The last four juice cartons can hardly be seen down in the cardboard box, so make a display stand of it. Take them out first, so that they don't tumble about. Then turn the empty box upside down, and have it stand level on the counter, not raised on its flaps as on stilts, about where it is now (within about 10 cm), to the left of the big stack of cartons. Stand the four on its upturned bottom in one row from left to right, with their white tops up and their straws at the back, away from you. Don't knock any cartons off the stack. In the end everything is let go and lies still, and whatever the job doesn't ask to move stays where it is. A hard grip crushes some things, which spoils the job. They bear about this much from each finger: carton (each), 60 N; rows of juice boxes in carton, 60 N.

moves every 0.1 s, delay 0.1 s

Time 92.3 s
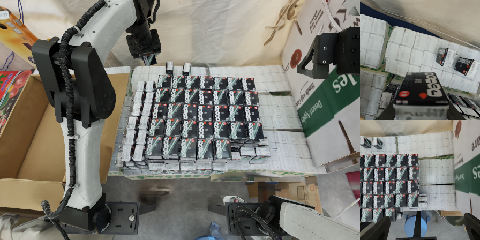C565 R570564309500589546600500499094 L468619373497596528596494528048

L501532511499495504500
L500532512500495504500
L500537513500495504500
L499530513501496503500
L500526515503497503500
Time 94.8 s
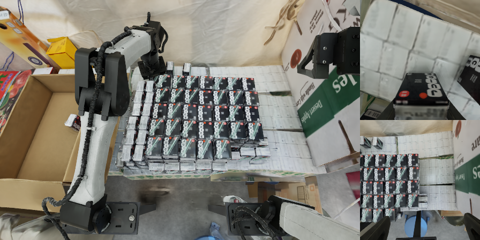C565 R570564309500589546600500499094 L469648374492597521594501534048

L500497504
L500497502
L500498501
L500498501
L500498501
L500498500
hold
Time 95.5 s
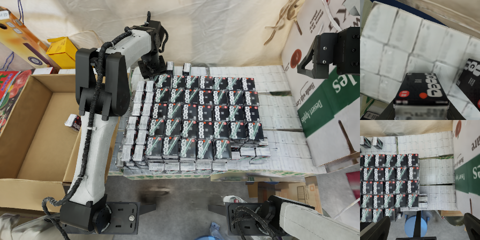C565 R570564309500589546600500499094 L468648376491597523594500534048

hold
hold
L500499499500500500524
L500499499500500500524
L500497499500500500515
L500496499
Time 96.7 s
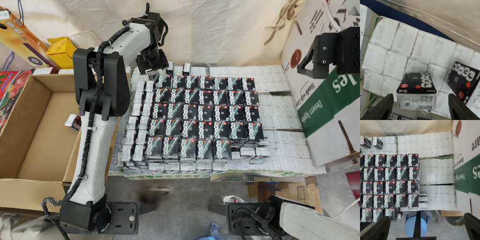C565 R570564309500589546600500499094 L469639378492596526593498536071

L492415487508490498500
L493429489508492498500
L489428487509490498500
L478449477504488499500
L468465468501486500500
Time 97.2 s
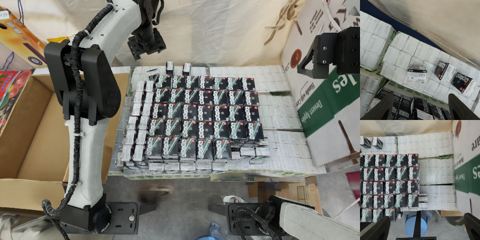C565 R570564309500589546600500499094 L467615376492593536589491545071

L463473464499486500500
L457477468500485500500
L457478472502485500500
L458482472503486501500
L459484471503487501500
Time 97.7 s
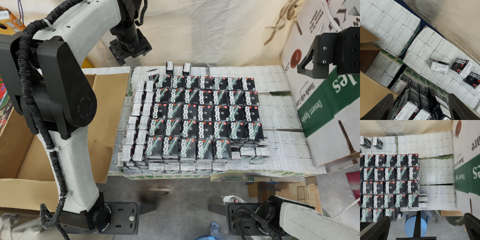C565 R570564309500589546600500499094 L453612363485595528580495560071

L460484472503487501500
L459483473503487501500
L471484482503490501500
L471486480503490501500
L470488476502490501500
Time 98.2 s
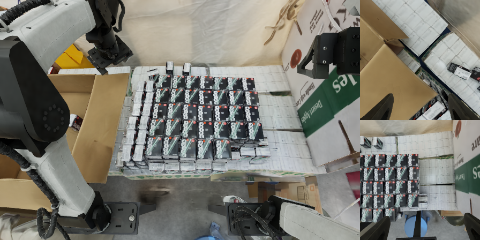C565 R570564309500589546600500499094 L441610354481595526571495570071

L463489468501488501500
L470486477502490501500
L470486477502490501500
L470488475502491501500
L465491467500489501500
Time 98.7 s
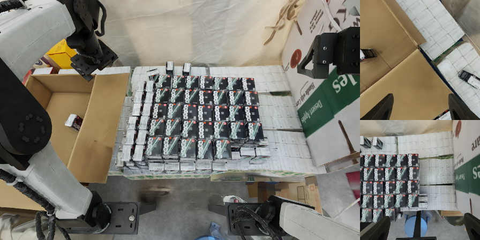C565 R570564309500589546600500499094 L430610346477595522562497578071

L471490474501491501500
L471489475501491501500
L471490473501491501500
L467491467500489501500
L473491474500491501500
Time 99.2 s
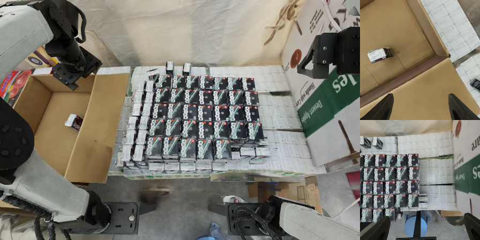C565 R570564309500589546600500499094 L417609336475595517551498586071

L473490474500491502505
L473493470499491501505
L468494464499489501500
L473493470499491501500
L475498472499491502500
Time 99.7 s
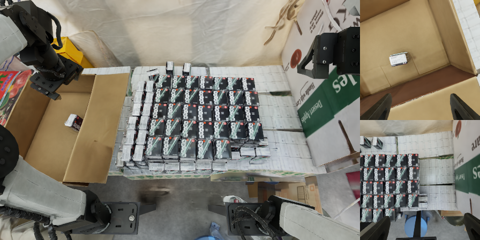C565 R570564309500589546600500499094 L405608328472595513538498592076

L477506471499490502500
L473512467498488501500
L476521474500487502500
L485525485502488503500
L494529492502491503500
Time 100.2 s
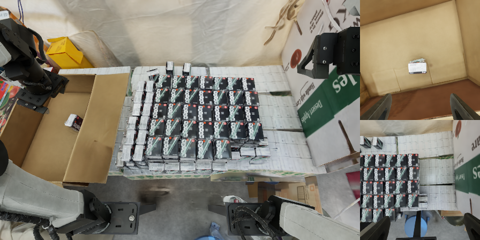C565 R570564309500589546600500499094 L397615320471595506527502596076

L496524496502492502500
L496522498502494502500
L497523497501496502500
L499524495499497501500
L499522494498498501500
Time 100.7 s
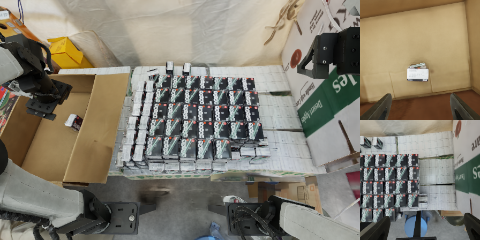C565 R570564309500589546600500499094 L396624319468594507519499598076

L499519495
L500517494
L501517493
L501517493497498500500
L501517492497498500500
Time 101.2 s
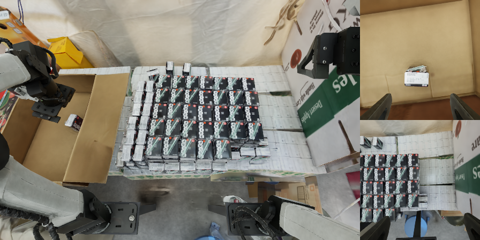C565 R570564309500589546600500499094 L395628320467594508518498598076

L501514492497499500500
L502511491497499500500
L502509491497499500500
L502509491496500499500
L502509491496500499500
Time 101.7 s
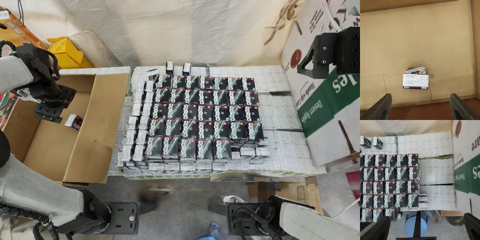C565 R570564309500589546600500499094 L395629320467594508517497598076

L502508491496500499500
L502508491496500499500
L501505493
L501502496
L500501497
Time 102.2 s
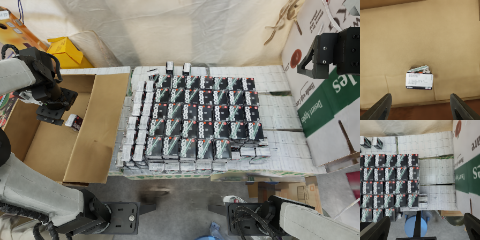C565 R570564309500589546600500499094 L396631319468594506517500599076

L501500498
L500500498
hold
L500511499
L501523500500501500500
L501521500
L499521504
L496515509504502502500
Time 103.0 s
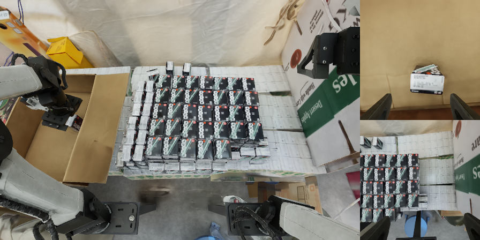C565 R570564309500589546600500499094 L397638316469595502517504598076

L496516510505502502500
L497512508504502502500
L497510508504502502500
L496507509504502502500
L496508508503502501500
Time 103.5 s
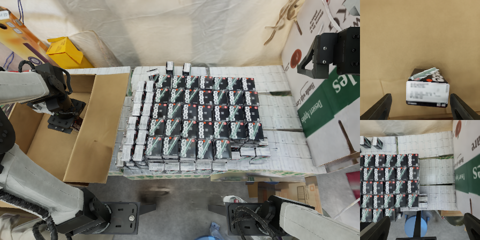C565 R570564309500589546600500499094 L397644316468595504518502598076

L497509507502502501500
L498508507502502501500
L498508506503502501500
L498507506503502501500
L498505506503502501500
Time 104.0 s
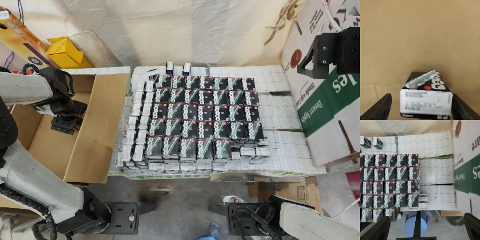C565 R570564309500589546600500499094 L397648317468595504519502598076

L498502507503502501500
L498500507502502501500
L499499506
L499499506
L498499505
L498499505
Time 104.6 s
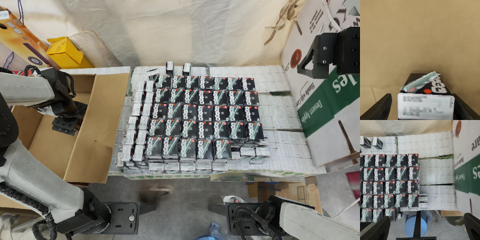C565 R570564309500589546600500499094 L396648317468595504520502598076

L498499504
L499499503
L500499502
L500499502
hold
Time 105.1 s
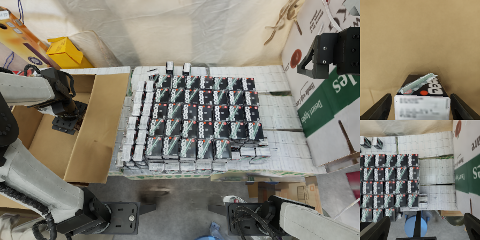C565 R570564309500589546600500499094 L396648318467594506521501598076

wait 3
L500499501501500500495
L500499501501500500495
L500499502501500500490
L500499501501500500490
L500499501500500500490
L500500500500500499490
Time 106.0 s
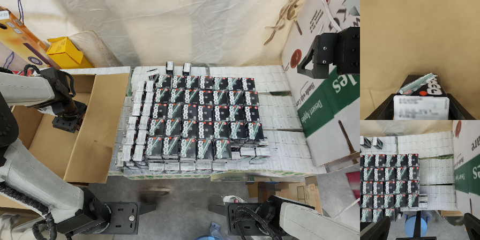C565 R570564309500589546600500499094 L396648318467594506521501598060

L500500500500500499490
L500500500500500499490
L501500501500500499490
L501500501500500499490
L501500501500500500490
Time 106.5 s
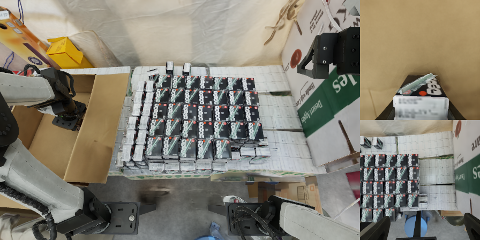C565 R570564309500589546600500499094 L396648318467594506521501598048

L501500501500500500495
L501500501500500500495
L500500500500500500495
L500500500500499500505
L500492500
L500484500
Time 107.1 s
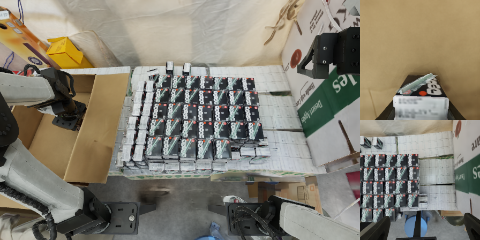C565 R570564309500589546600500499094 L396648318467594506521501598048

L500465500
L500447499
L500429499502503500500
L500417498503506501500
L502415495501511501500
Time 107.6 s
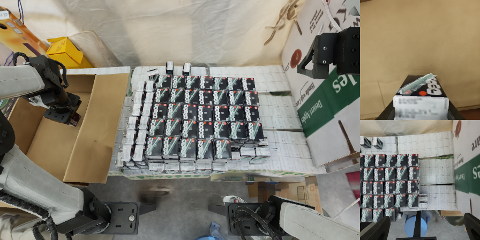C565 R570564309500589546600500499094 L395635321468594507522500598048

L503419490498515500500
L509428493497519500500
L514434496497523500500
L521449504498526500500
L526461511499528501500
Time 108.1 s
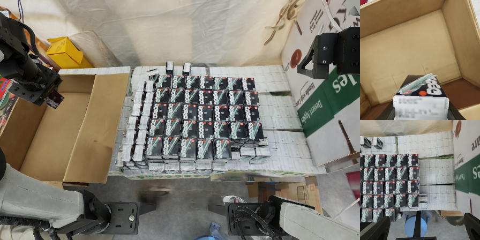C565 R570564309500589546600500499094 L396608324469594515540499592048

L533475519500530502500
L535483525501530502500
L533488530503529502500
L531492534504529502500
L530497537504528503500
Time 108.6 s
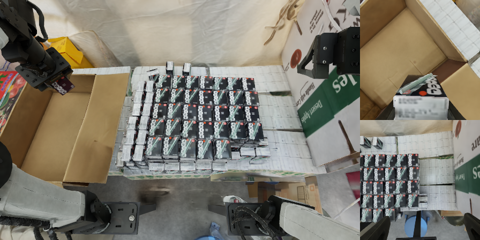C565 R570564309500589546600500499094 L409602333476594524572500570048

L530500541505529503500
L530498544506529503500
L530495546508529503500
L530494547509529502500
L531494547509529502500
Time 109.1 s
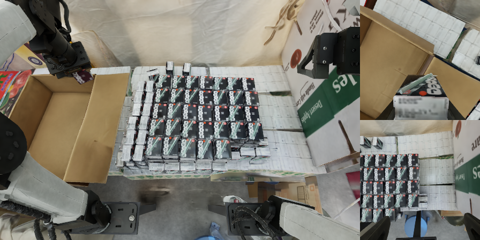C565 R570564309500589546600500499094 L420604346484594531591502541048

L531495547508529502500
L533495547508529502500
L534495546508530502500
L534495545508530501500
L534495545508530501500
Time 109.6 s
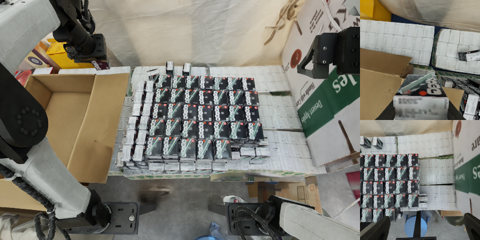C565 R570564309500589546600500499094 L431606359493592537599503511048

L535495544508530501500
L535499540507530501500
L536504536505531501500
L533515529501531500500
L530524525499530500500
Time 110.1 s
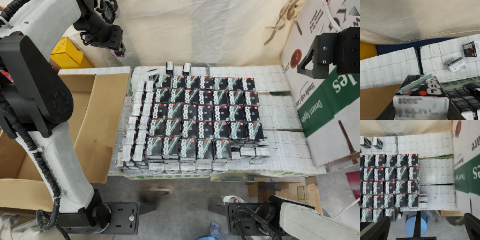C565 R570564309500589546600500499094 L442608377506590544596506473048

L522520513498523499500
L517525505497520499500
L515528502496518499500
L514532505496518499500
L512540504495517498500
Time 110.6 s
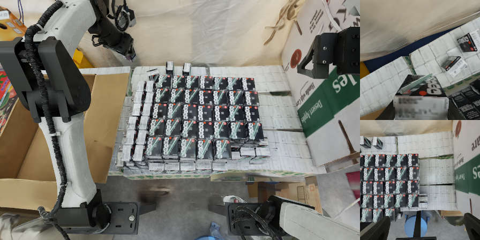C565 R570564309500589546600500499094 L447620382514592536587505452048

L510544499494516498500
L509542497494515498500
L507526499496511498500
L507520501499508497500
L506516500500506497500
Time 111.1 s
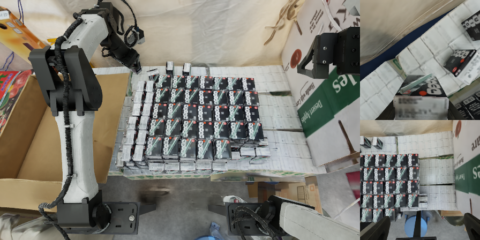C565 R570564309500589546600500499094 L448637381518595525580501440048

L506517500500505497500
L506519500500504497500
L506522499500503497500
L506523499500502496500
L506520500500502496500
